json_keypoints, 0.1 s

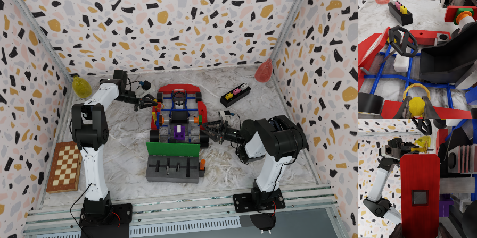R 297 -120 113, 40 91 -3, -1 -3 -100, 36. L 452 91 116, -2 -90 -44, -100 1 2, 13. Camera -157 17 910, 54 -3 -84, -8 -100 -2
{"right": {"points": [248.9, -229.6, 115.7, 297.7, -119.2, 140.5, 297.3, -120.6, 84.6]}, "left": {"points": [453.7, 198.8, 168.4, 435.1, 91.1, 116.1, 468.5, 90.8, 115.5]}}

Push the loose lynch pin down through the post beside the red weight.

{"right": {"points": [248.9, -229.6, 115.8, 297.6, -119.4, 135.2, 297.3, -120.5, 90.3]}, "left": {"points": [455.7, 198.0, 174.1, 444.7, 89.3, 123.4, 464.7, 89.1, 123.4]}}
